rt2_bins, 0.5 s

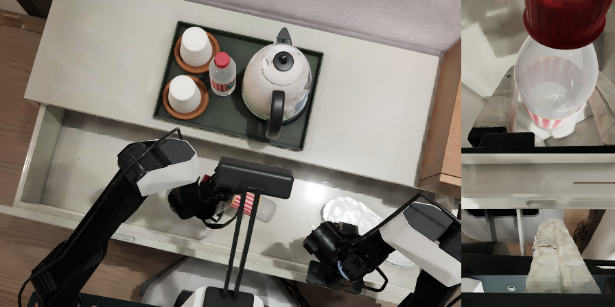R 81 -213 312, -24 2 -97, -7 -100 -1, 0. L 252 33 192, 27 -26 -93, 87 -35 36, 58. Camera 129 13 1596, 16 3 -99, 17 -99 0

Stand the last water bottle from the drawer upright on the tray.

0 128 128 128 128 128 128 255 119 142 180 169 85 79 212
